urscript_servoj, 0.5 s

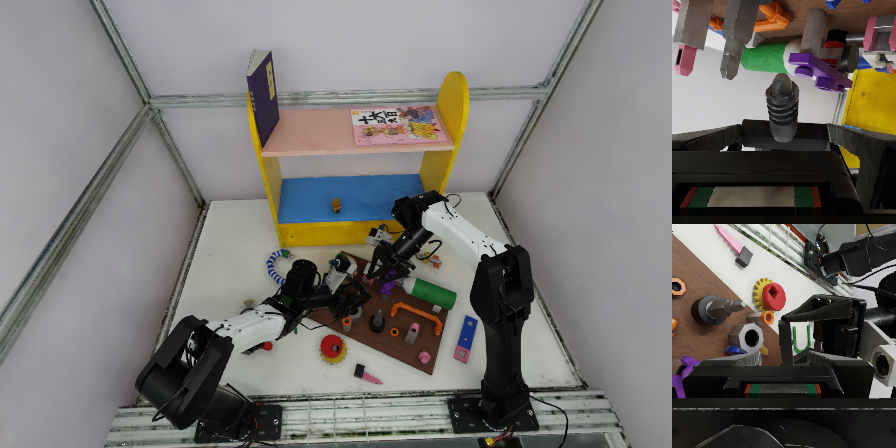R joints 23 120 108 -90 -50 2, 290 -45 177, -41 66 -63, -7 66 74, 45. L joints -34 86 36 26 37 0, 269 1 147, 27 -90 -33, 90 36 -23, 60. Camera -118 62 877, 65 -1 -76, -3 -100 -2
servoj([0.3995, 2.0971, 1.8900, -1.5629, -0.8745, 0.0324]) # right
rq_move(130) # right
servoj([-0.5870, 1.5041, 0.6253, 0.4476, 0.6485, 0.0059]) # left
rq_move(90) # left

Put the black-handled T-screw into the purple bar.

servoj([0.4028, 2.1031, 1.8925, -1.5771, -0.8746, 0.0320]) # right
rq_move(128) # right
servoj([-0.5930, 1.5113, 0.6160, 0.4736, 0.6513, -0.0047]) # left
rq_move(125) # left
